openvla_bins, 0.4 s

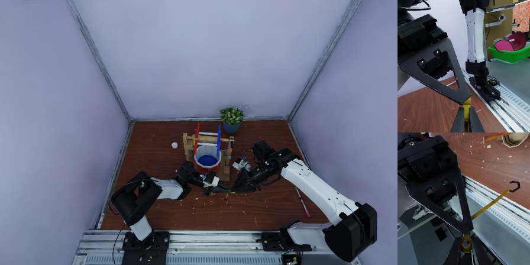R 144 231 673, -74 61 28, 65 54 54, 16. L 120 237 689, 92 26 -29, -37 84 -40, 8. Camera 895, -3 -64 -77

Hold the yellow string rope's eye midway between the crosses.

128 127 128 130 127 128 0 129 128 128 126 128 128 72
